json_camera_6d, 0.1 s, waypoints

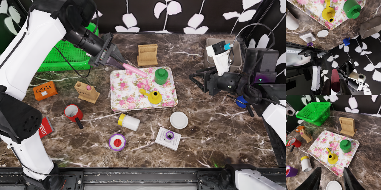R 179 -67 585, -67 -26 70, 73 -38 56, 37. L -66 -99 557, 72 42 55, 43 -90 12, 15. Camera 719, 1 -45 -89
{"right": {"position": [0.179, -0.067, 0.585], "rotation": [-0.118, -0.888, -0.444, 0.733, -0.380, 0.564], "gripper": 0.037}, "left": {"position": [-0.066, -0.099, 0.557], "rotation": [-0.548, -0.149, 0.823, 0.425, -0.897, 0.121], "gripper": 0.015}}

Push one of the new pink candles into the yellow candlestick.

{"right": {"position": [0.152, -0.060, 0.561], "rotation": [-0.076, -0.865, -0.495, 0.655, -0.418, 0.630], "gripper": 0.038}, "left": {"position": [-0.048, -0.103, 0.549], "rotation": [-0.366, -0.052, 0.929, 0.369, -0.925, 0.094], "gripper": 0.000}}
